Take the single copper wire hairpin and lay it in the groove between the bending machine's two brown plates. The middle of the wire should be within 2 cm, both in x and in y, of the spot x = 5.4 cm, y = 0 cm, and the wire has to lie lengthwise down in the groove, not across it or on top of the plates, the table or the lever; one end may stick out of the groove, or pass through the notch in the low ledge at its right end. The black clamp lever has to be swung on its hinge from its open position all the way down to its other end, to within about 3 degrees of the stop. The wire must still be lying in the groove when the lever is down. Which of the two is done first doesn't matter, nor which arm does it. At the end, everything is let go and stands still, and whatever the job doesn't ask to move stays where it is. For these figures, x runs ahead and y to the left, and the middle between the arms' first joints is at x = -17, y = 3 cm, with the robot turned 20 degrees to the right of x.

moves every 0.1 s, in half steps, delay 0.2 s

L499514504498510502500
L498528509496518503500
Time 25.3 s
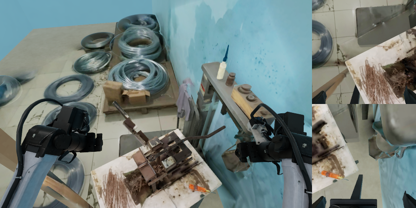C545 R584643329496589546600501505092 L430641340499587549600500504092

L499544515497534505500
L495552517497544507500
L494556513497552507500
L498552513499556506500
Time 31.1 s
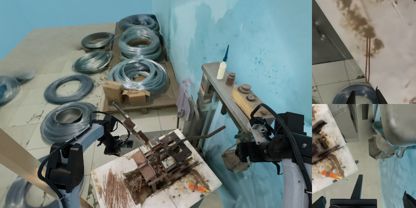C545 R584643329496589546600501505092 L443708365523597497496498400021

L507524493503502514500
L502530489501500514500
L495530485498498513500
L489530486498496509500
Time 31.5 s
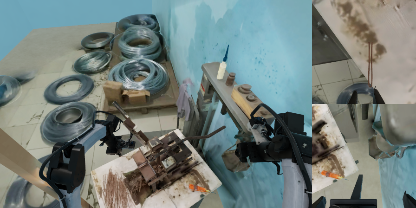C545 R584643329496589546600501505092 L445709366520598499493501400017

L489532486495496507500
L491532487495494505500
L493532487495494505500
L495528485496496503500
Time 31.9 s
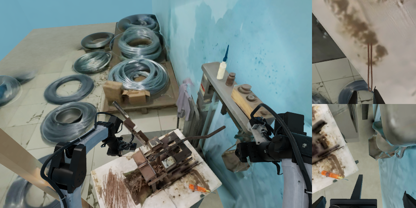C545 R584643329496589546600501505092 L445711365516599500492502400017

L495526485496496503500
L495520485496496503500
L495516487496496501500
L495516487496496501500
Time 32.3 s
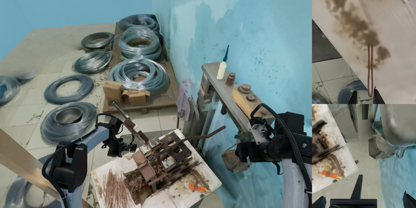C545 R584643329496589546600501505092 L445713365515599500492502400017

L495516487496496501500
L495516487496496501500
L495516487496496501500
L495516487496496501500
L496512489
L496512489
L496512489496496501495
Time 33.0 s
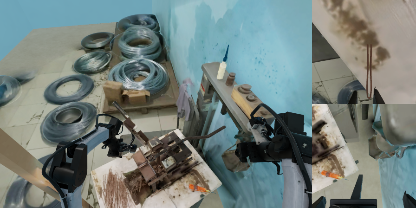C545 R584643329496589546600501505092 L445714365515599500492501400017

L496512489496496501495
L496512491496496501495
L496512491496498501495
L496512491496498501495
L496512493498498500495
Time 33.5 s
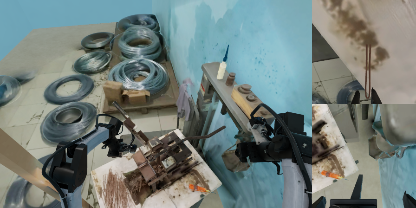C545 R584643329496589546600501505092 L445714365515599500493501400010

L496510493498498500495
L496510493
L496512493
L496510493
